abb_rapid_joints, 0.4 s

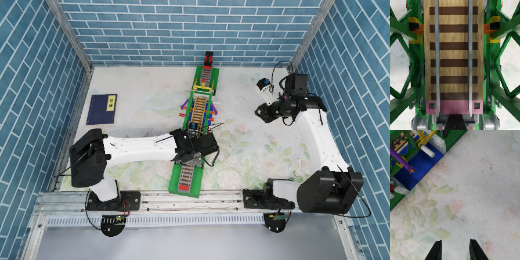R joints -3 69 63 -53 -19 -28, 301 -266 210, 50 30 -81, 50 -87 -1, 30. L joints -71 95 68 -52 -19 -59, 158 9 110, 38 -7 -92, -19 -98 -1, 0. Camera -171 13 890, 49 -3 -87, -1 -100 2
T_ROB_R: MoveAbsJ [-3.4,69.0,63.1,-52.9,-18.9,-28.0], vmax, fine, tool0;
T_ROB_R: g_MoveTo 30.5;
T_ROB_L: MoveAbsJ [-71.1,95.1,68.3,-52.3,-19.2,-58.6], vmax, fine, tool0;
T_ROB_L: g_MoveTo 0.0;

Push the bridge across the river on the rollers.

T_ROB_R: g_MoveTo 30.7;
T_ROB_L: MoveAbsJ [-67.7,96.9,70.0,-50.2,-18.5,-54.5], vmax, fine, tool0;
